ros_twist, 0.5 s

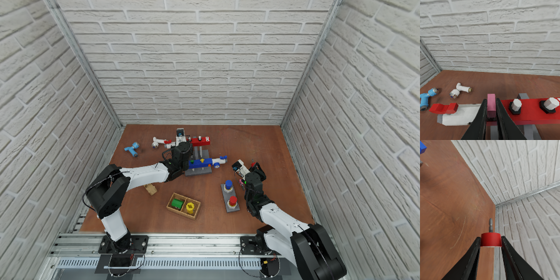R 312 -290 144, 93 -28 -25, 8 -51 85, 32. L 439 76 196, 97 14 -22, 14 -99 -4, 12. Camera -140 -73 889, 64 1 -77, 1 -100 0

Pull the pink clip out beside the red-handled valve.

right_twist: {linear: {x: 0.000, y: 0.000, z: 0.000}, angular: {x: 0.00, y: 0.00, z: 0.00}}
right_gripper: {position: 0.000}
left_twist: {linear: {x: 0.002, y: -0.002, z: 0.035}, angular: {x: -0.03, y: -0.03, z: 0.00}}
left_gripper: {position: 0.011}
